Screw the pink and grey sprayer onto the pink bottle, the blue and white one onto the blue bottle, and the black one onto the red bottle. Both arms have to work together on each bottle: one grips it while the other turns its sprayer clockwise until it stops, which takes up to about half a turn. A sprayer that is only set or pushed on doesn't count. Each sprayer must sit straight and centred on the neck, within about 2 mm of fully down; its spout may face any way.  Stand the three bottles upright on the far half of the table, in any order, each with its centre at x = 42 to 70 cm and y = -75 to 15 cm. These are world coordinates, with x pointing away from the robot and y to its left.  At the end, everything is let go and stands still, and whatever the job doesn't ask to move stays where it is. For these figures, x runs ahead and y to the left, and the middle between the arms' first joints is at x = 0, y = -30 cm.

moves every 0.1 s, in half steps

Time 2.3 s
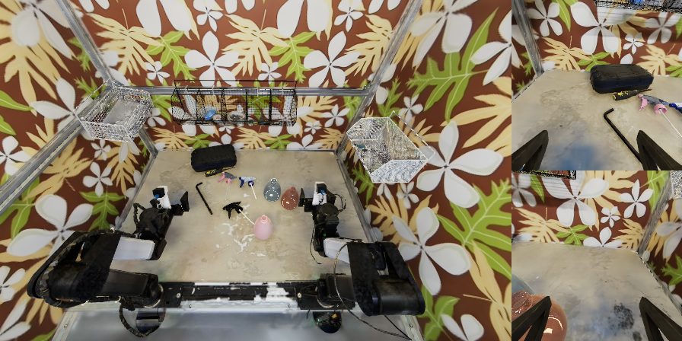C551 R560661355508511599599486494095 L407666353502518598600498498094

R497472493500500500478 L518506513486504500460
R494442485500500500478 L538512528472506500460
R494432485502500500488 L541506533472506500469
R465456492499488506500 L547510536466506499489
R436504498489478508500 L546532531456506499495
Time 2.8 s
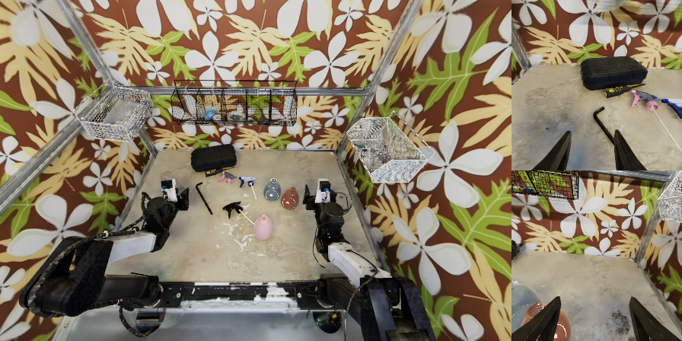C551 R558651352506508600599487495073 L415666358507531595600498493045

R438526498486478510500 L537532524460504500500
R433522500492474511500 L535528524462504500500
R427520501496472514500 L537538522458504499500
R425520502496470514500 L539534522460504500500
R438516511502478512500 L548532528456506499500
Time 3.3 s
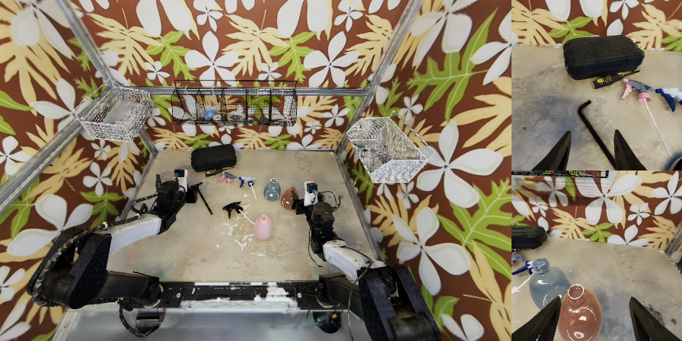C551 R545659352489518598599492513073 L423669365512551585599495489045

R456514521506488511500 L554532531449508500500
R468516534509494507500 L563534536443510499500
R477508541511496506500 L568538533439512499500
R487482534517498507500 L569544525438512498500
R489458529521498507500 L568548517436512498500
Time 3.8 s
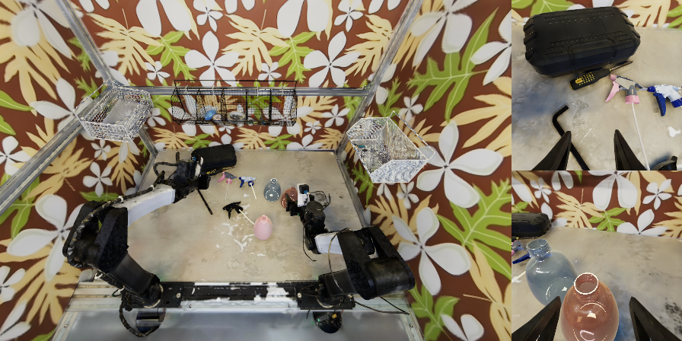C551 R541670356485523596598495517073 L436672378516573566599491485045

R491448519521500507500 L567546512436514498500
R494456515517500507500 L567542510434514498500
R494466513512500504500 L543534495449510500500
R492470513512498504500 L541534486451508501500
R495474509510498504500 L535534481453508501500
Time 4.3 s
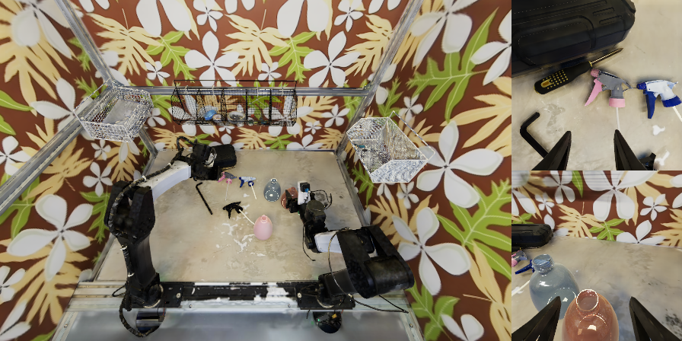C551 R541665357485516598599495516073 L446677385520589541597486482045

R495484505506498503500 L543526499456508499500
R498494502 L530522489466506499500
L523522479467506501500
L520518477469506501500
L526514492474506500500
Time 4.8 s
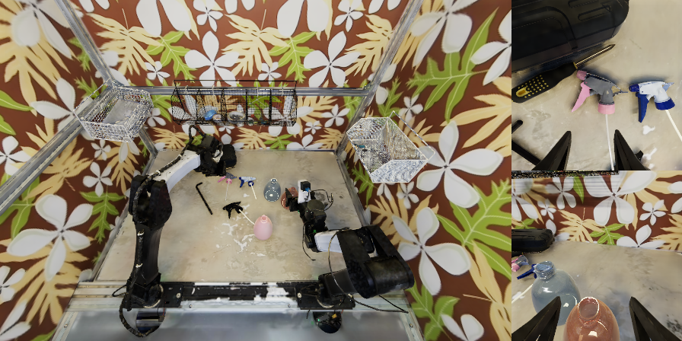C551 R541663358484514598599496517073 L452679389522594527597483481045

L522518489476504500500
L519518483474504500500
L519518483476504500500
L519516485478504499500
L517516482478504501500
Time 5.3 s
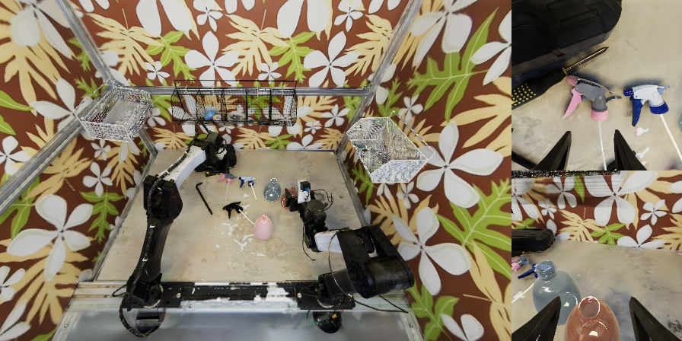C551 R540663358484514598598496517073 L455680391523596519596481481045

L514514478480504501500
L508514477484504500500
L504514472486502500500
L504512476490502500500
L503510480490502500500
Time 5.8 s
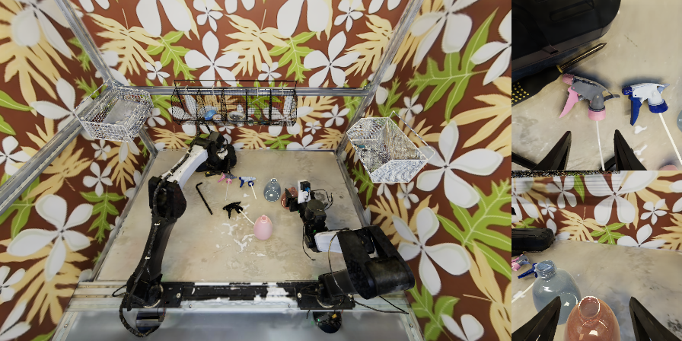C551 R540664358484514598598496517073 L456681390523596515596480482045

L505508483492502501500
L506504487494502499500
L505502493
L502502498
hold
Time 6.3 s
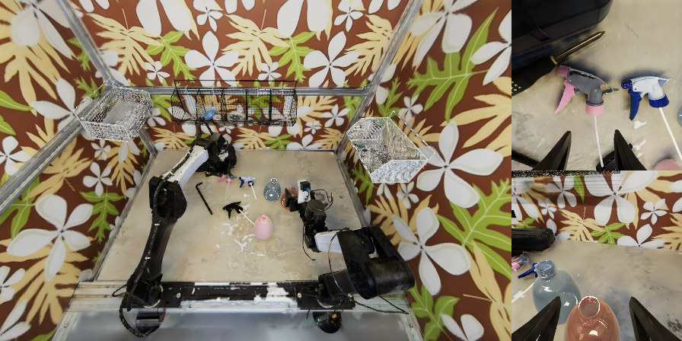C551 R540664358484514598598496517073 L456681388523597511596479482045

hold
hold
hold
hold
hold
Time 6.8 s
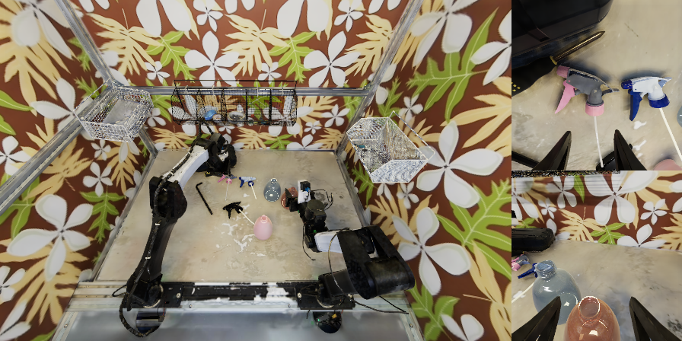C551 R540664358484514598598496517073 L456682388523597511596479482045

hold
hold
hold
R496500501500500500460 L507522505501500504500
R491500503500500500460 L515546510501500508500
R491500503500502500464 L518562515502500510500
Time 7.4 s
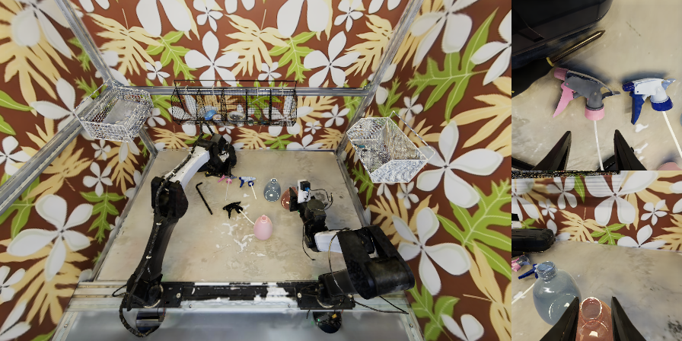C551 R540663358483514598598496518030 L457685389522597510596480481045

R494504501500500500484 L520568515502500512500
R500506500498502500492 L516554515504498511500
R502506500498502500494 L509538518505496507500
R516496500498502500494 L501516516508496503500
R530484501498502500494 L500504516508496503500
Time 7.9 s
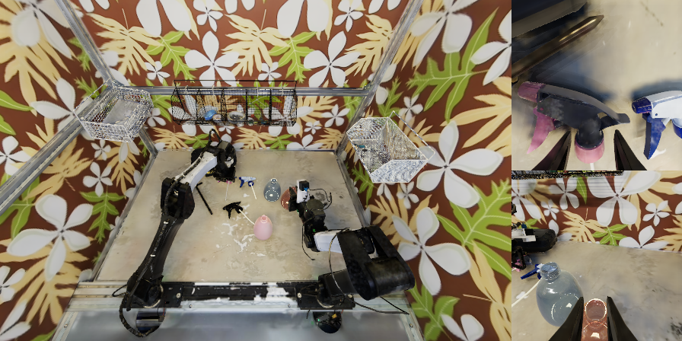C551 R540663358483514598598496518024 L460695390519598509596483479045

R553482498498502500504 L498498512506496503500
R561486499 L497500506504496503500
R549500498 L497500506
R533512495496492497500 L495500505
R523510495498490498500 L496500501
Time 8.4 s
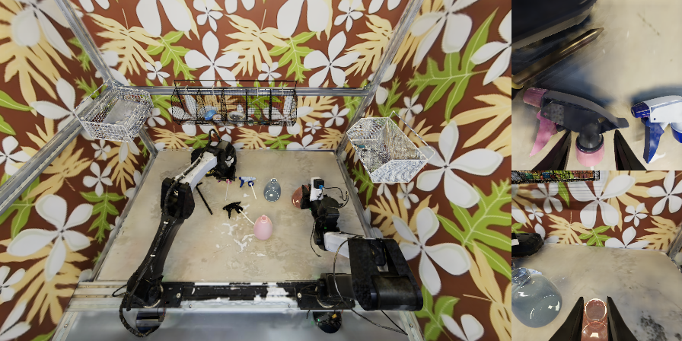C551 R553660358488514598599498513024 L460695391518598511597484480045

R519508495498490498500
R515508494498490498500
R509510495498492498500 L500496500
R505514497498492498500 L502492502
R505518497498492498500 L502492500
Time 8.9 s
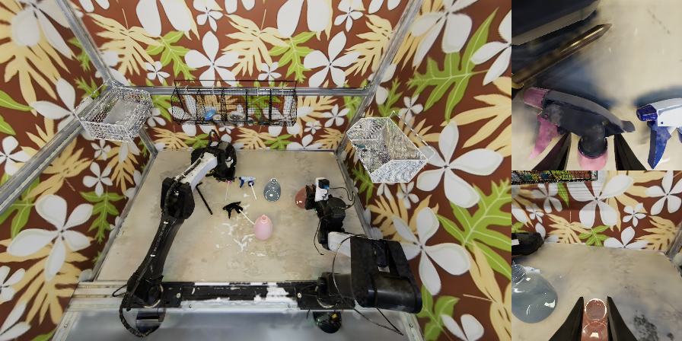C551 R557660358486514598599498515024 L460696391517598511597485481045

R507520497498494498500 L502492500
R507518497 L502492500
R503512496 L502492500
R499510496 L502492500
R497508495 L502492500
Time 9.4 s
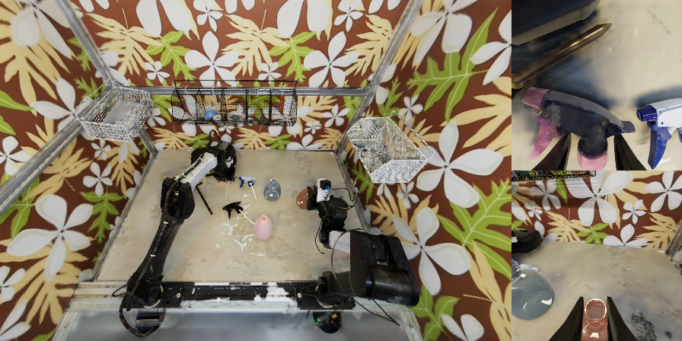C551 R559662358485514598599498516024 L460696391517598511597485481045

R495508495 L502492500
R497510495 L502492500
R497512495 L500492500
R497512493 L500492502
R499510494 L500492502
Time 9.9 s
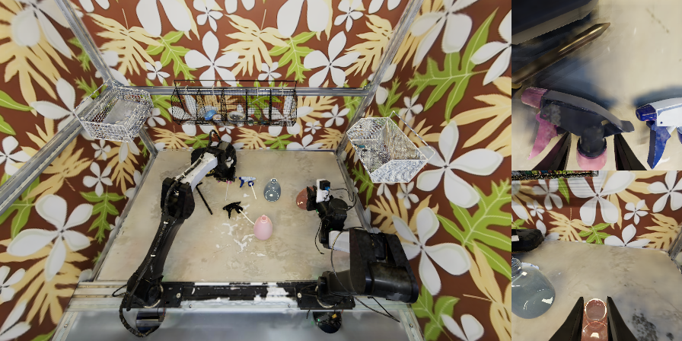C551 R558663358483514598598497517024 L460696390517598511597485481045

R501504496 L500492502
L500492502
L500494502
L500494502
L500496502
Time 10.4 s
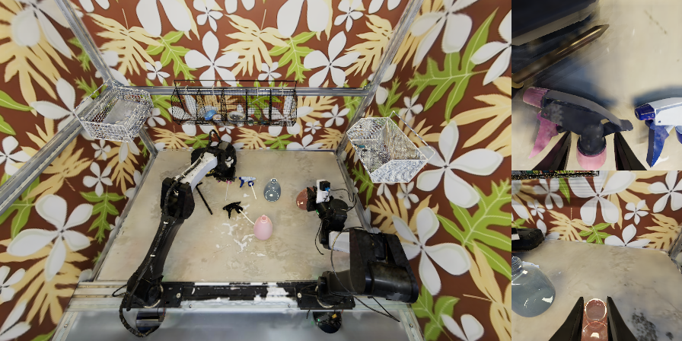C551 R558663358483514598598497517024 L460696391517598511597485481045

hold
hold
hold
hold
hold
hold
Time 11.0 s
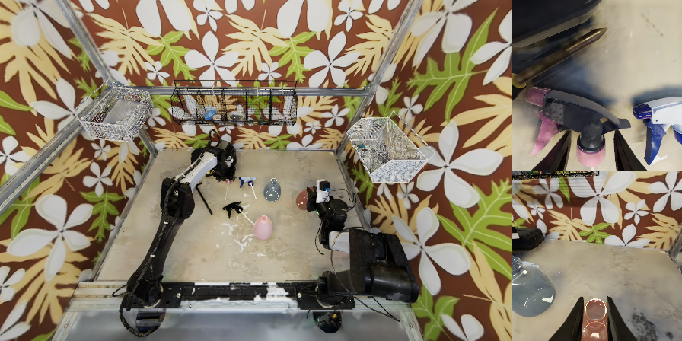C551 R558663358483514598598497517024 L460695391517598511597485481045

hold
R500498500500500500521 L500502500500500500460
R500496500500500500521 L500502498500500500460
R501472492500500500514 L500502500500500500472
R502450484 L498502500500500500472
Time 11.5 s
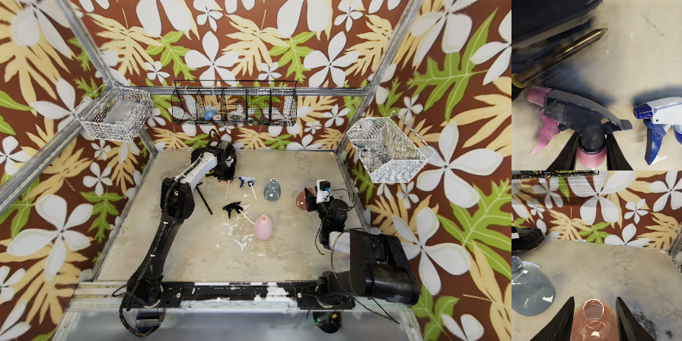C551 R558661357483514598598497517044 L460695391517598512597485481029

R493432467502496500500 L500474498505500497472
R485434455500492502500 L503448494511500496490
R468464442493482503500 L513424482521498495490
R458488433490472502500 L524410477533496495490
R452508432487468504500 L534414477537496494490
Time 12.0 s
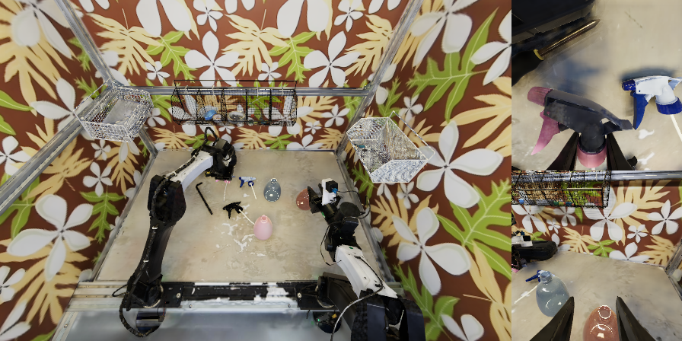C551 R555646347476506597597495524044 L460684385518597518597486480029

R445518427487466504500 L543422482541496494490
R441516426489464504500 L541432486541494494490
R439508422491464503500 L533438483539490498490
R456510445490472502500 L523458495531492499490
R454512442490472502500 L523450495533492497490
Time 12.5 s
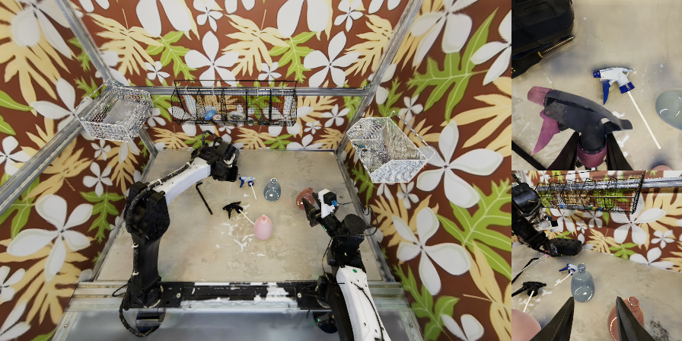C551 R546643334458505591590494542044 L467670377520590538597488477029

R453514438490470502500 L524448490533490497490
R447510427489468504500 L524440475535490499490
R458506443493474503500 L524448488529492498490
R456510443489474504500 L524442488531492497490
R455516438487472504500 L521444485533490497490
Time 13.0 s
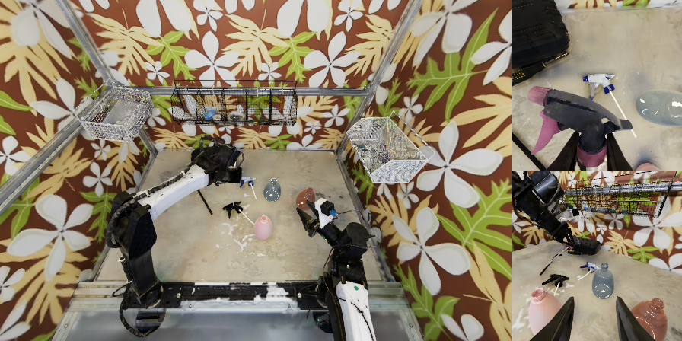C551 R539642324444504583583495556044 L472659371520582553597491477029

R447508425491468503500 L518442473535488499490
R461506441491474503500 L519452485529490498490
R457508441490472502500 L522444487531490497490
R454506434489470504500 L519444485533488497490
R444490418495466503500 L518440474535488499490
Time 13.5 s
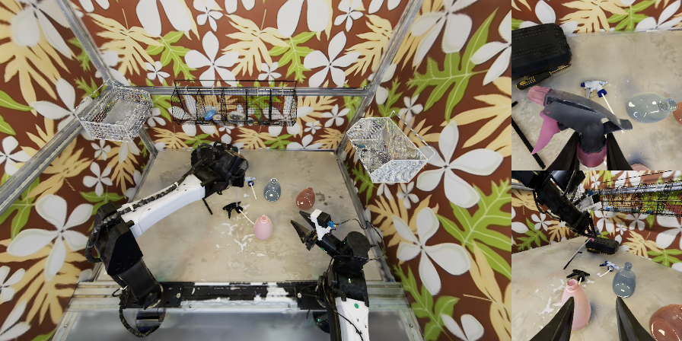C551 R531641312431503573572495569044 L476648364519572567597495478029

R457488439495474503500 L530432462541488498490
R475494464493486503500 L532430461545488497490
R492498485491494503500 L523446471541486496490
R496496489 L523458469545484497490
R496494489 L526462464549482496490
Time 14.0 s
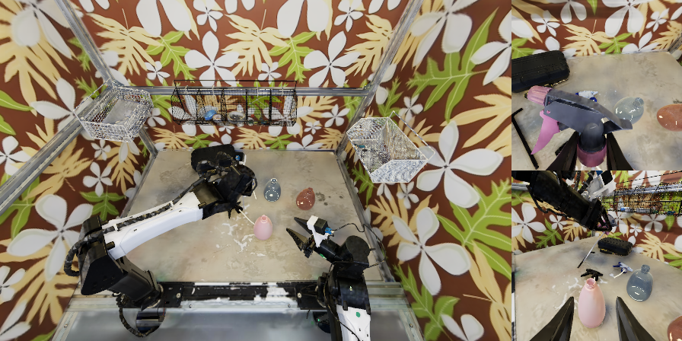C551 R527641307425504566566496575044 L484637353518555582598499479029

R495492491 L518472474539484496490
R497492493 L525464469544486493490
R499492494 L526456466550484492490
R499496496 L528456452556482494490
L540452439560484493490
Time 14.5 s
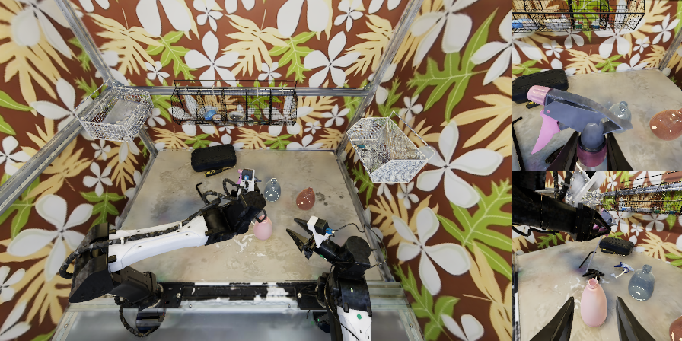C551 R527640306425504566566497575044 L492633341517531593598504481029

L533450446558482493490
L523458457552480492490
L519472467541482494490
L509488479529484496490
L507492481523488497490
